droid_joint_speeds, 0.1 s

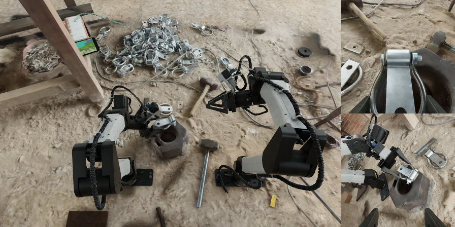R joints -5 76 63 -79 -67 -47, 216 -92 232, 6 92 -39, 69 -32 -65, 55. L joints 5 66 30 -37 57 64, 204 106 96, 23 -83 -52, -94 -32 10, 65. Camera -179 47 816, 52 1 -86, 1 -100 -1

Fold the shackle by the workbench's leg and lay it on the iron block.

[0.00, 0.00, 0.00, 0.00, 0.00, 0.00, 0.40, 0.01, 0.07, -0.06, 0.09, 0.00, 0.02, 0.75]
